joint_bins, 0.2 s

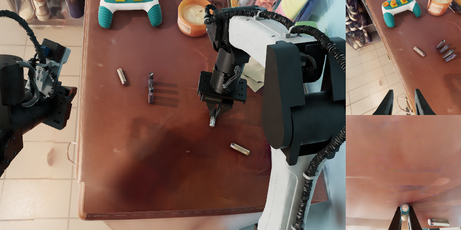R joints 8 124 85 -68 -6 20, 320 -167 14, -30 6 -95, -22 -98 0, 9. L joints -8 69 33 -7 13 11, 326 148 122, 68 -32 -66, -42 -91 1, 30. Camera 10 -6 732, 39 -8 -92, -4 -100 7

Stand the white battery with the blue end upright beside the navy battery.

132 110 114 142 134 132 0 128 128 128 128 128 128 81
